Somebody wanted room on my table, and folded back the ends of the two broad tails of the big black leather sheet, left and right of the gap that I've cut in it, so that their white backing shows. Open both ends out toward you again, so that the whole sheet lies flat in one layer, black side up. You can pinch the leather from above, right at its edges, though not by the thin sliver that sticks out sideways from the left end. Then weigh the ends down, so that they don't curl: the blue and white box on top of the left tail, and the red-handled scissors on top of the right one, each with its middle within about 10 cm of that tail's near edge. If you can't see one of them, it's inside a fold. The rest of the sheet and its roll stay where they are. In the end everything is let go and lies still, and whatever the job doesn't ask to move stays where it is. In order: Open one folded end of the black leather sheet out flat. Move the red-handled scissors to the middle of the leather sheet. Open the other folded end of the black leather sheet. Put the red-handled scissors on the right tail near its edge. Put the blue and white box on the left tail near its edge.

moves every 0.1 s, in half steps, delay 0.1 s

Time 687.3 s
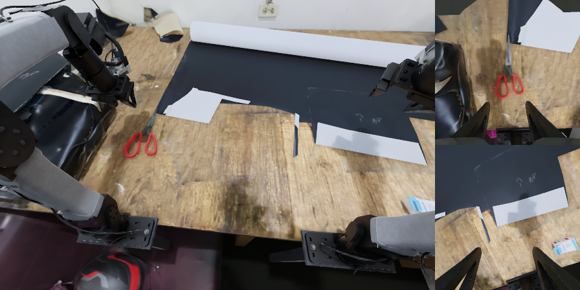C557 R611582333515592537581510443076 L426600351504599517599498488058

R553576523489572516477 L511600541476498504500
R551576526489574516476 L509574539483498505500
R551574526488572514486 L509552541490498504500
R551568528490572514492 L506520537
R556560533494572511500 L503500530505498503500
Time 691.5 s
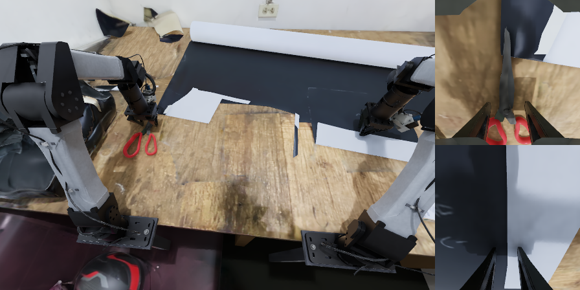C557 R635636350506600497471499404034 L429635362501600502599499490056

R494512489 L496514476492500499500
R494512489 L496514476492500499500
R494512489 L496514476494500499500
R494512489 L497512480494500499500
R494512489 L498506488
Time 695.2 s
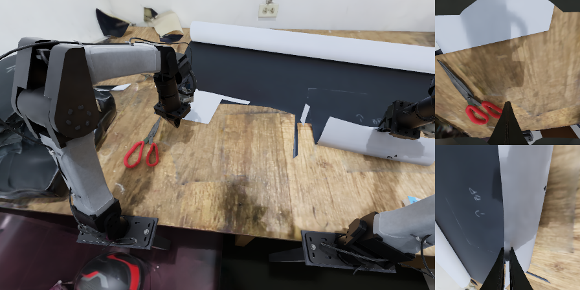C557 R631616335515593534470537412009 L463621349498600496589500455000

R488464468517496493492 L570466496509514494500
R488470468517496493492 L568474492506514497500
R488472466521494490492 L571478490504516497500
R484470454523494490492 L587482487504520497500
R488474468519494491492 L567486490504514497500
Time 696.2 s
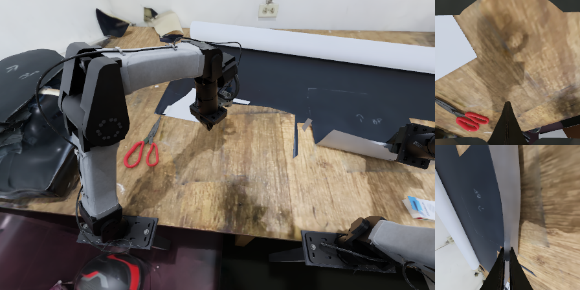C557 R626614317520582553470557423009 L494619342499600499573500431000

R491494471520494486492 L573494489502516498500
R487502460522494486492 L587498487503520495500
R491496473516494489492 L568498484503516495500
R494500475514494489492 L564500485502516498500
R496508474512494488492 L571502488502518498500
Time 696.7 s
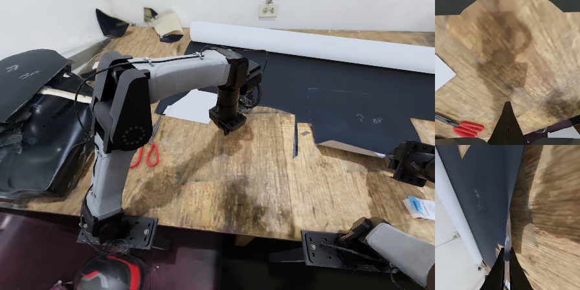C557 R624618310521576561472565429009 L506620338499600499565500424000

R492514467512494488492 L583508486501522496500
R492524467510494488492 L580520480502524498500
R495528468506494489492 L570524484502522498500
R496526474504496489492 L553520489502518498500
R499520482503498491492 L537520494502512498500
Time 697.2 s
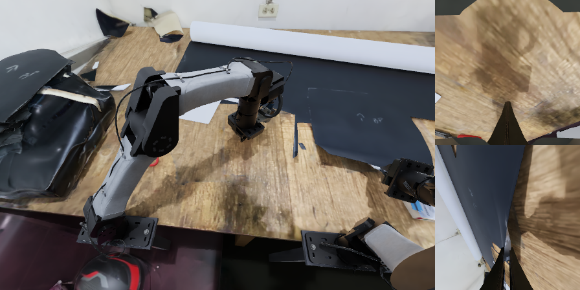C557 R621626303522573565475569432009 L520627335498600499555500417000

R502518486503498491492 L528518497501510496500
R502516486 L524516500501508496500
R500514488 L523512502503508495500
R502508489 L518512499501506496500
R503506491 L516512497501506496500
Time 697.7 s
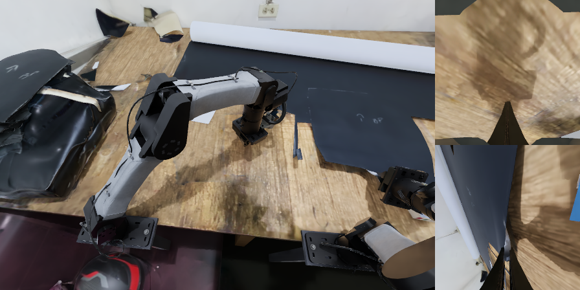C557 R621628301522571567478571433009 L523631335499600499553500415000

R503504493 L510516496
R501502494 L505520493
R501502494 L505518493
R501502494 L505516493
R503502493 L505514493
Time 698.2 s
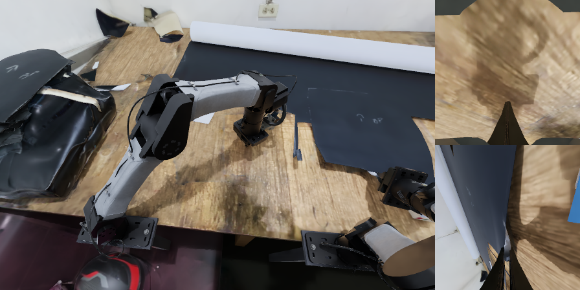C557 R621629301522571567478571433009 L523633335500600500553500415000

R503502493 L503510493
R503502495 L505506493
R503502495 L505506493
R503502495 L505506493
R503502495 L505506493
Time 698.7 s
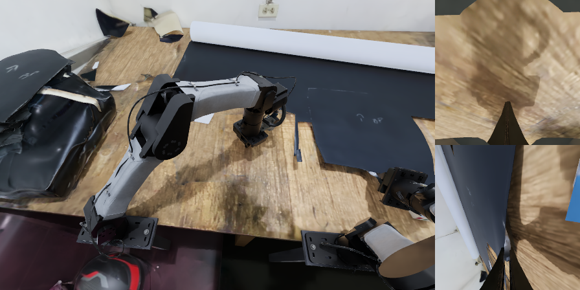C557 R621629301523570567479571433009 L523634335500600499552500415000

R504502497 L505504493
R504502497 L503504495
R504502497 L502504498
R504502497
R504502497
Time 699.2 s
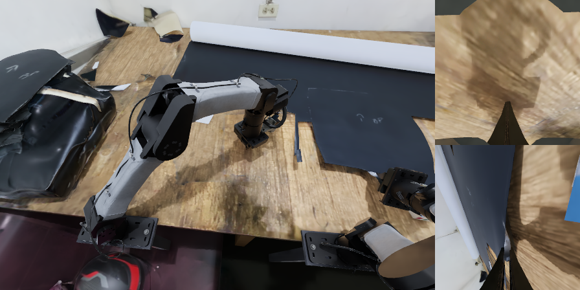C557 R621629301523570567479571433009 L524635334500600499551499414000

hold
hold
R502500498498502500528 L484488503500494500500
R502500498498502500528 L466478506500488500500
R497494496494500503519 L439458513502480500500
R489482498494494503500 L423432522503472495500
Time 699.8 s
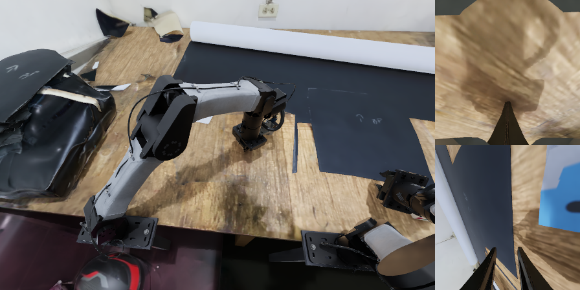C557 R622631298525574562475567430035 L521637333497600497551499414000

R491466493487490504500 L398416534505464495500
R505444495483488497500 L389404541508458490500
R513426502476482492500 L383404539510456490515
R509420505470478493500 L380412535511456492515
R500418524466472494505 L378426531509458492532
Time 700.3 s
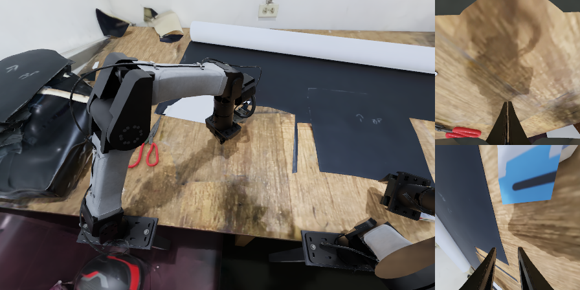C557 R617628291516588544467547418035 L498627337497600495568499427009

R491420542462470494505 L374436532509458494522
R477428565461472497510 L371444530509458494528
R469434580461476499508 L369450531509458494519
R464446587465482500511 L369458531510458496511
R463456590469486499508 L367464529510460496500
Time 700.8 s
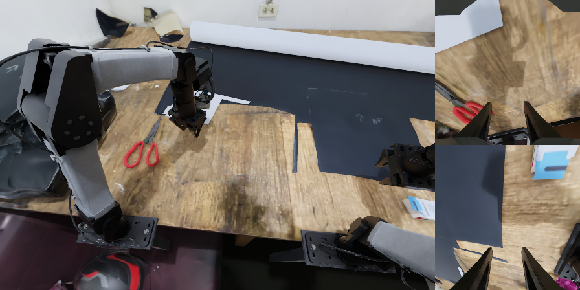C557 R612615298507599514486514402049 L471620341498600495586499448054

R465464579478490500505 L367472527510462496500
R468470571484492501500 L367478527510464498500
R477476553494496503500 L379486525510468498500
R484482539 L390490521508472499500
R487486529507498503500 L411490515508478501500
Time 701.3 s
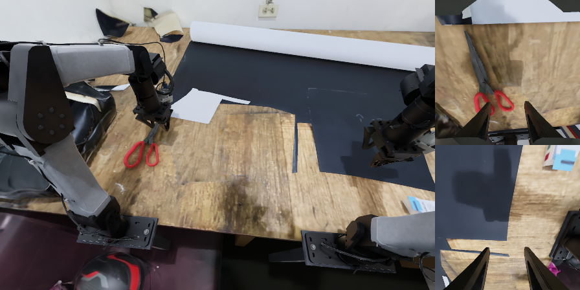C557 R607611309507600495492495400055 L445621346500600495597499474055

R484488527509496505500 L429490514508484501500
R484488527509494505500 L459486507508490501500
R482488527509494505500 L476484504508496501500
R484490523507494505500 L488482502506498501500
R486496515505498507500 L489478504508498501500
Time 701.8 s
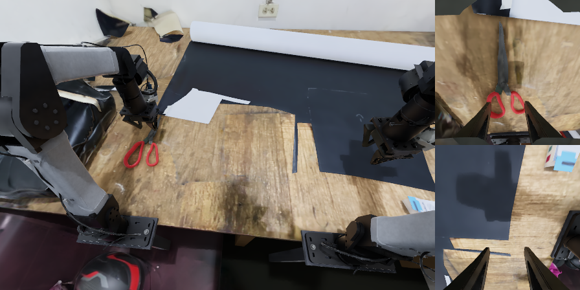C557 R607609311509600496493497400055 L435622348501600496598499482055

R492498510503498506500 L489478504508498501500
R493500505 L489478506508498501500
R496500503 L490480504506498501500
L494484503
L496490503
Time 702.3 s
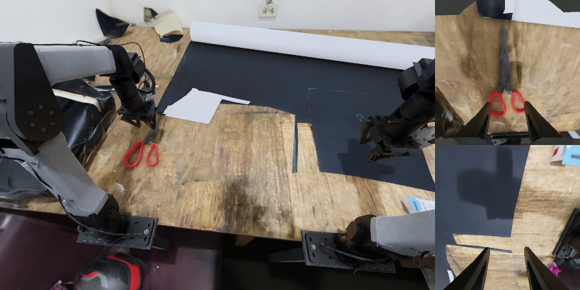C557 R606609312506600498494498400055 L434621348501600498599499483055

L498496502
L500496502
hold
hold
L500496502
L501496504
L501496504
L501496504
L501496504
L501498504
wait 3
L498514498
L495530497
L492550491500498500500
L490566479494496501500
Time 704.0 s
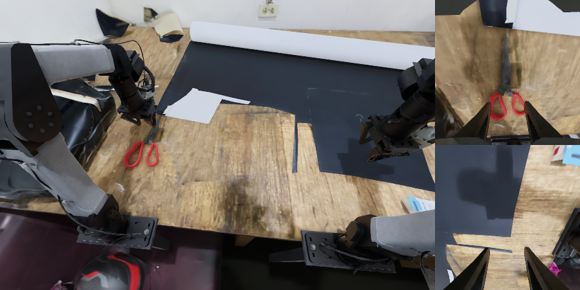C557 R606609312506600498494498400055 L434621350501600502599499483055

L489564473490496500500
L492560477490498500500
L494560479490498500500
L496560476488500500500
L498556474486500500500
